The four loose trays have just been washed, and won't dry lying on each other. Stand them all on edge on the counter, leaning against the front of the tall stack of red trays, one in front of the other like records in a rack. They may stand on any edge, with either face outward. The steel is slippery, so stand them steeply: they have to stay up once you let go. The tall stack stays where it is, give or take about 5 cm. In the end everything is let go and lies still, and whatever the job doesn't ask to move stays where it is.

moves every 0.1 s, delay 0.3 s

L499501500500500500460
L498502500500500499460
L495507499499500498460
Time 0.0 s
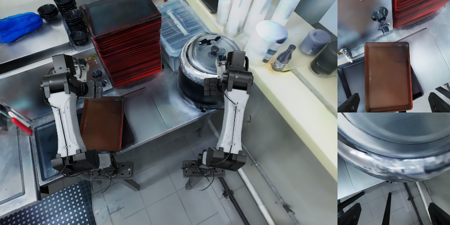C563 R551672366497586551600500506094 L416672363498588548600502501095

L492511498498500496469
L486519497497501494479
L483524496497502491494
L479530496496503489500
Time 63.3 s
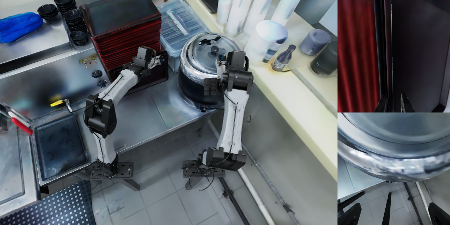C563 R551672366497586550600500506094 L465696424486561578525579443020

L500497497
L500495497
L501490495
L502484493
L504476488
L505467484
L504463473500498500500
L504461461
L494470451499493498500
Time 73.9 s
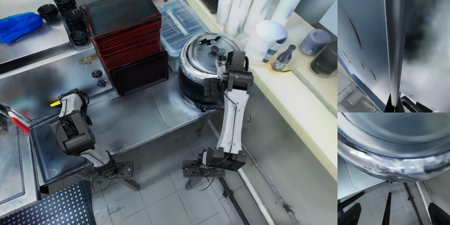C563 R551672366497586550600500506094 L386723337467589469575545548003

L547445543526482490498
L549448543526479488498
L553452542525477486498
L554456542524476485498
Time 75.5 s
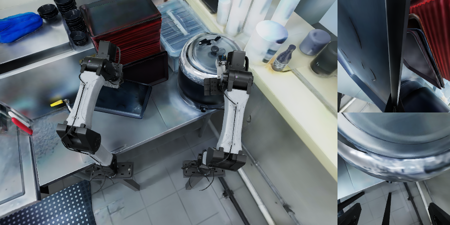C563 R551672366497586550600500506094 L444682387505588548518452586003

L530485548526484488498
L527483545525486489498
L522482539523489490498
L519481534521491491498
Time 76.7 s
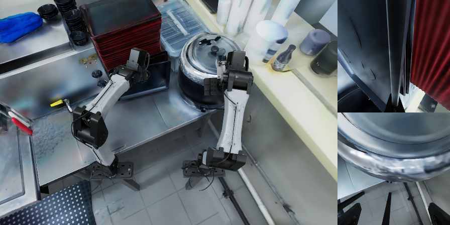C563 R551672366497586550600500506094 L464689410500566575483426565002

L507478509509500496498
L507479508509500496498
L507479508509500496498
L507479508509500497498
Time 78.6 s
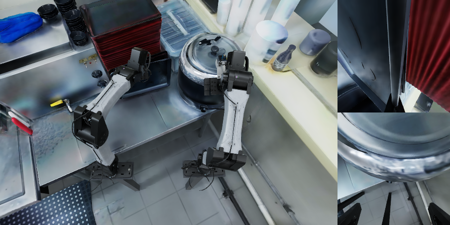C563 R551672366497586550600500506094 L465688412500563578481424562002

L503486503505500498498
L503486503505500498498
L503486503505500498498
L503486503505500498498
L502487504505500498498
L501488505504500498498
L499494507503499499498
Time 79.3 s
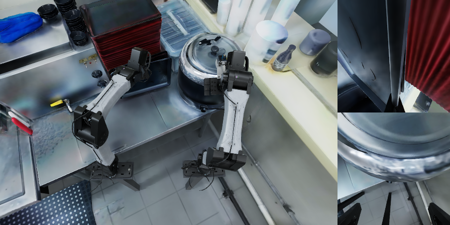C563 R551672366497586550600500506094 L465688412501562578480423561003

L497499510502498499498
L494505515502496499498
L493510519502495500498
L493508517502495500498
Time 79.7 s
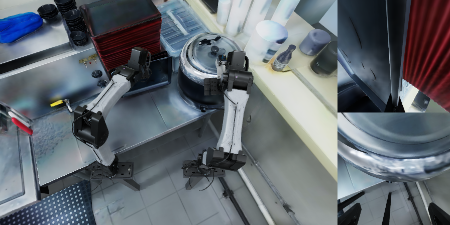C563 R551672366497586550600500506094 L466687413501561579480422560003

L491506515502495500498
L491503513503496499498
L492503513503496499498
L493503510502497500498
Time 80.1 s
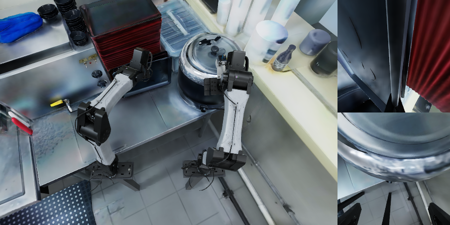C563 R551672366497586550600500506094 L466691416499562579479423560003

L494506508
L494508506
L494509506
L493510505
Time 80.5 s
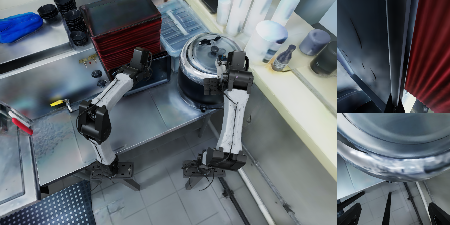C563 R551672366497586550600500506094 L465692418498560580477422558003

L493512504
L493513504
L494512504
L494510503
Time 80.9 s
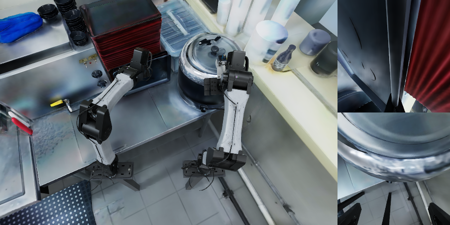C563 R551672366497586550600500506094 L465693419498559581476421557003

L495509503
L494507502
L495507502
L494508502
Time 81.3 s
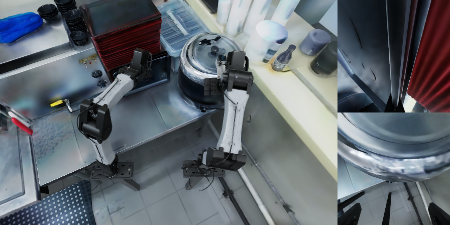C563 R551672366497586550600500506094 L465694419497559581476421557003

L494508502
L494507502
L495507502
L495507502
L494507502
L495507502
L494507502
L495507502
L495507502
L495507502
L494507502
L494507502
L495507502
L496506501
L497506501
L497505501
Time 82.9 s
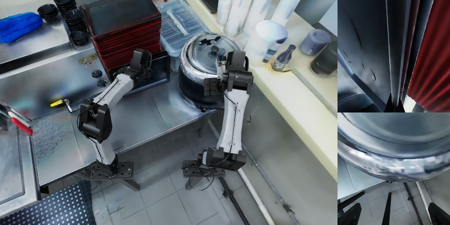C563 R551672366497586550600500506094 L464695420497559581476421557003

L497505501
L497505501
L497505501
L497505501
L497505501
L497504501
L497503500
L498503500
L498503500
L498503500499500500520
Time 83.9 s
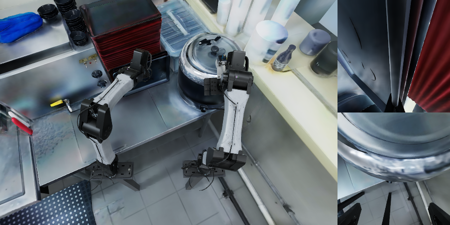C563 R551672366497586550600500506094 L464695420497559581476421557003

L498503500499500500520
L498504499499500501515
L499506497
L499508496497500501500
L499509495496501501500
L500509495496501501500
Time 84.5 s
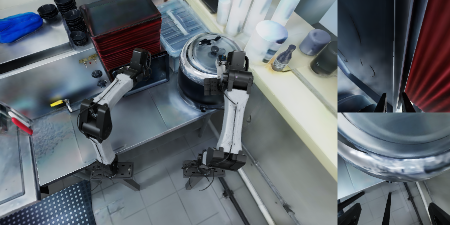C563 R551672366497586550600500506094 L464694421497557582475420555022

L500508494496501501500
L500506493496501502500
L501504493496501502500
L502498491496501502500
L503492489495502502500
L505484483495503503500
L505475479496503504500
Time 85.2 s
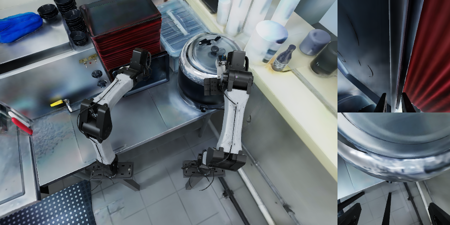C563 R551672366497586550600500506094 L463694422496557582475420554022

L507472468497504505540
L508469458497505506540
L507472449497506507540
L505481445497506508529
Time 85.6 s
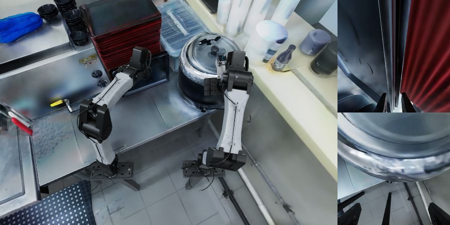C563 R551672366497586550600500506094 L464691419495558581477420556042

L501496454495505508518
L501504458494504509500
L502506462494504509500
L502506462494504509500
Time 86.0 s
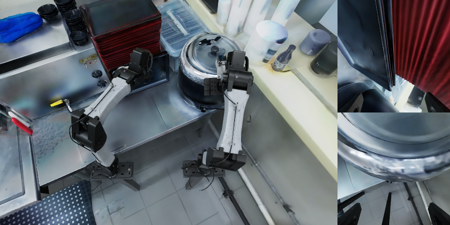C563 R551672366497586550600500506094 L466681408497555583481418554087

L501502470495504507500
L498501474495503507500
L497503475495503507500
L499506474495504507500
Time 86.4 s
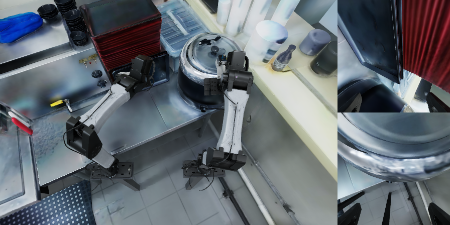C563 R551672366497586550600500506094 L468681399497556582487418556089

L499505474495504506500
L498503479496503506500
L498503480496503506500
L498504480495503506500
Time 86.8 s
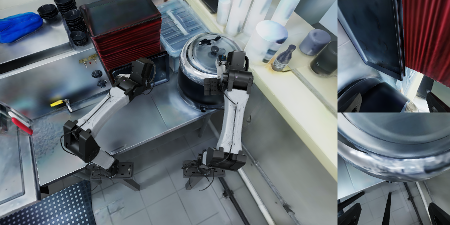C563 R551672366497586550600500506094 L469680395497557582490418556089

L498505479495503506500
L498504481495502505500
L497504482496502505500
L497505484496502504500
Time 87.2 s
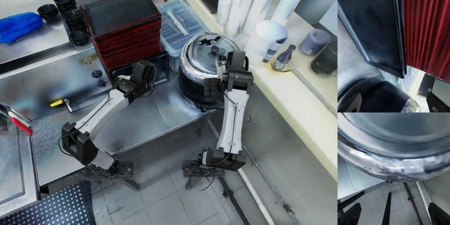C563 R551672366497586550600500506094 L469680392497556582492418556089

L496505486496502504500
L496504487496502504500
L497504488496502503500
L497504488496502504500
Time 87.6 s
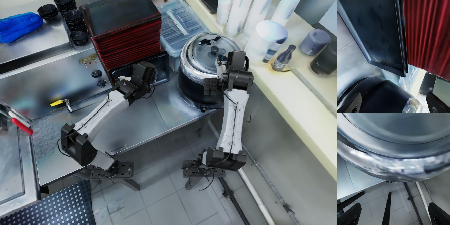C563 R551672366497586550600500506094 L469680391496557582494418556089

L497504488496502503500
L497504488496502503500
L497504488496502503500
L497504488496502503500
L497504488496502503500
L498504489496502503500
L499504492497502503500
L500504496497501502500
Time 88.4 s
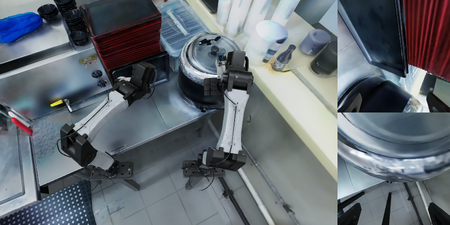C563 R551672366497586550600500506094 L469680389496557582494418557089

L500504498
L500502499
L501501500
hold
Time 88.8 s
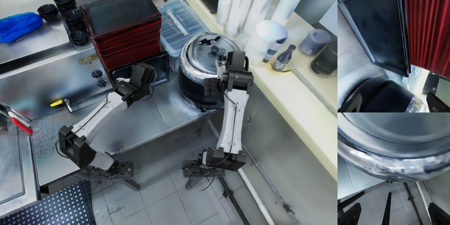C563 R551672366497586550600500506094 L468680388496559581496419559089

hold
hold
hold
hold
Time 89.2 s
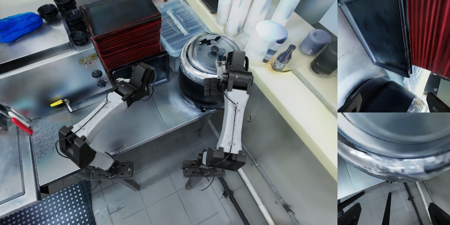C563 R551672366497586550600500506094 L468681387495559580497420559089

hold
L502500501
L502499501
L502499501
L502499501
L502499501
L502499501
L502500501
hold
L501502501
L501502501
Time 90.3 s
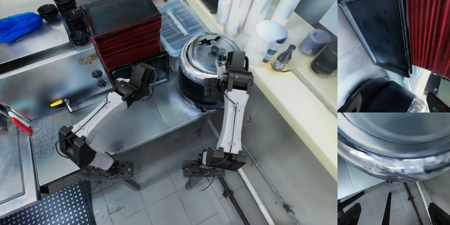C563 R551672366497586550600500506094 L468680387495559580497420559089

L501502501
L501502501
L501502501
